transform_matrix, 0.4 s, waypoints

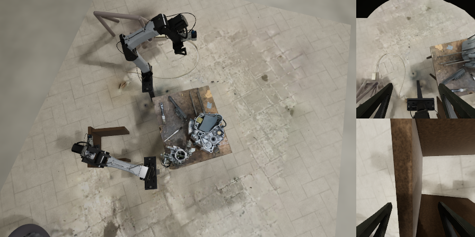R -477 -126 249, -24 24 -94, 97 4 -24, 88. L 272 379 759, 49 -2 -87, -2 -100 1, 92. Camera 180 -331 1798, 2 25 -97, 100 -7 0
right matrix: 0.022 0.970 -0.241 -0.477 0.971 0.037 0.236 -0.126 0.238 -0.240 -0.941 0.249; gripper: 0.088
left matrix: 0.870 -0.022 0.492 0.272 -0.015 -1.000 -0.018 0.379 0.492 0.008 -0.870 0.759; gripper: 0.092

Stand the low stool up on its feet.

right matrix: 0.033 0.968 -0.248 -0.486 0.971 0.028 0.238 -0.118 0.237 -0.249 -0.939 0.230; gripper: 0.087
